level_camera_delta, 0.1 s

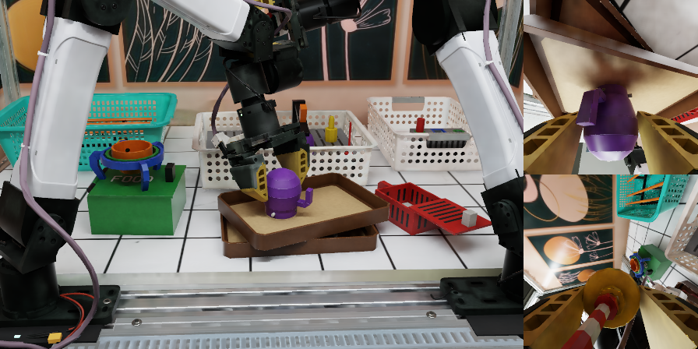R -21 123 976, -94 26 -24, 26 96 0, 61. L 27 332 781, 29 93 -23, 74 -6 67, 62. Camera 403, 0 37 93, 100 0 0

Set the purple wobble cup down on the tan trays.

R500500500500500500488 L497502488493500502486
